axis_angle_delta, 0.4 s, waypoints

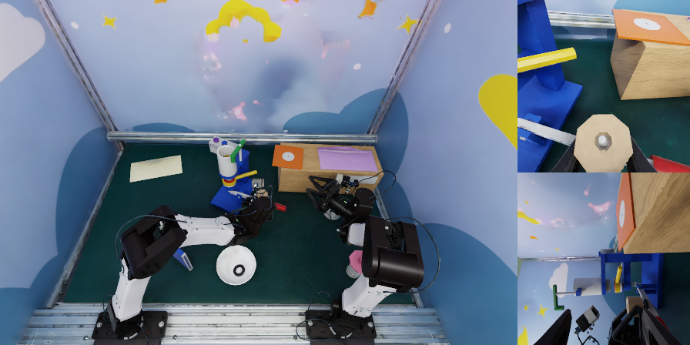R 388 -245 182, 71 70 -4, -4 -2 -100, 66. L 382 -78 109, 88 -20 -43, -17 -98 12, 40. Camera -131 -47 880, 63 -2 -77, -1 -100 2

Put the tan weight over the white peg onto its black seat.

right position: 0.0 0.0 0.0; rotation: 0.56 0.82 -0.11 0.1; gripper: 6.7
left position: 0.5 -0.9 -0.8; rotation: 0.84 -0.54 0.08 10.1; gripper: 2.8
